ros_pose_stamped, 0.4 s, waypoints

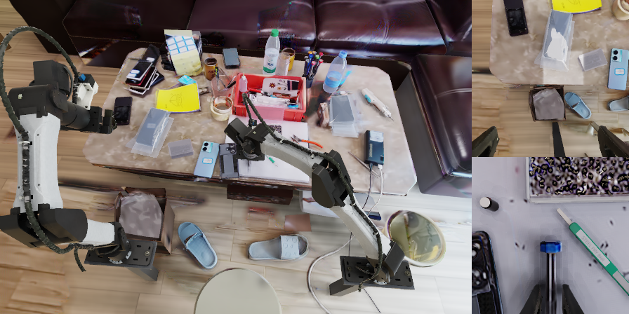R 391 9 33, 42 0 -91, -1 -100 0, 21. L 273 445 318, 48 -1 -88, -1 -100 1, 93. Camera -198 31 944, 53 3 -85, 7 -100 1
right_pose: {position: {x: 0.3909, y: 0.0095, z: 0.0329}, orientation: {x: -0.977, y: 0.003, z: -0.212, w: 0.001}}
right_gripper: {position: 0.0209}
left_pose: {position: {x: 0.2730, y: 0.4446, z: 0.3179}, orientation: {x: 0.969, y: -0.004, z: 0.247, w: 0.005}}
left_gripper: {position: 0.0932}

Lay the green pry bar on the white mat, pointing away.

right_pose: {position: {x: 0.3944, y: 0.0001, z: 0.0846}, orientation: {x: -0.979, y: -0.046, z: -0.200, w: 0.011}}
right_gripper: {position: 0.0214}
left_pose: {position: {x: 0.2730, y: 0.4446, z: 0.3180}, orientation: {x: 0.969, y: -0.004, z: 0.247, w: 0.005}}
